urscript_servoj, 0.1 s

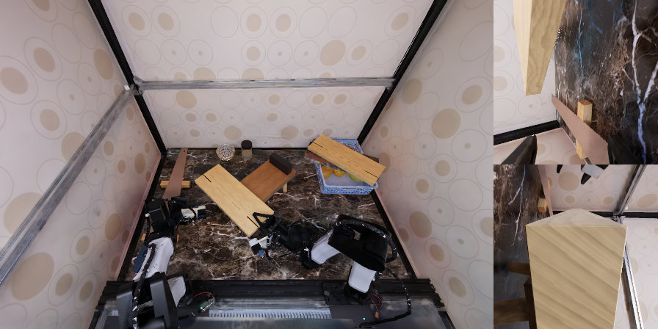R joints 56 104 23 82 5 -90, 243 39 140, 62 78 0, 0 0 100, 19. L joints 17 62 22 9 27 99, 322 327 131, 87 -21 -45, -46 -1 -89, 58. Camera -121 74 891, 65 0 -76, -1 -100 -1
servoj([0.9850, 1.8215, 0.3953, 1.4325, 0.0934, -1.5788]) # right
rq_move(204) # right
servoj([0.2928, 1.0834, 0.3816, 0.1622, 0.4735, 1.7322]) # left
rq_move(101) # left

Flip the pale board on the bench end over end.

servoj([0.9854, 1.8263, 0.3953, 1.4125, 0.0948, -1.5757]) # right
rq_move(255) # right
servoj([0.2610, 1.1667, 0.2296, 0.7637, 0.6944, 1.6916]) # left
rq_move(99) # left
